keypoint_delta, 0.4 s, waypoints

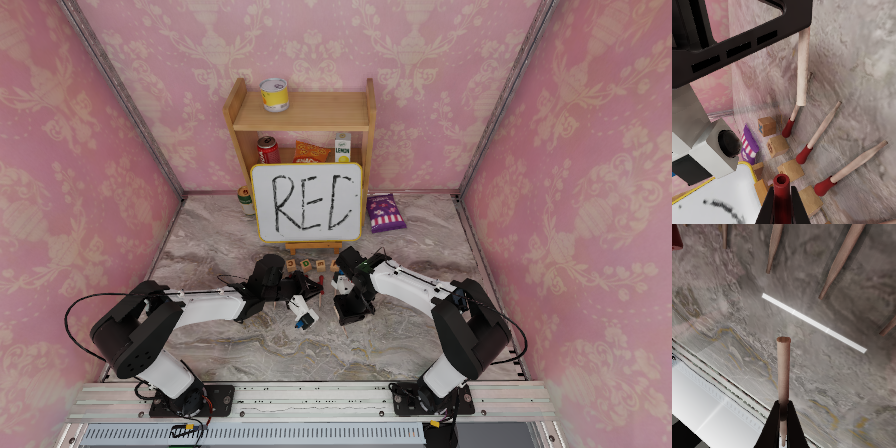R 15 807 301, -37 91 -21, 85 42 31, 5. L -56 788 392, 81 51 29, -46 86 -22, 12. Camera 874, 0 78 63, 100 1 0

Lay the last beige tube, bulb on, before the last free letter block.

R491484518489494498478492497 L503506501502495500498503499
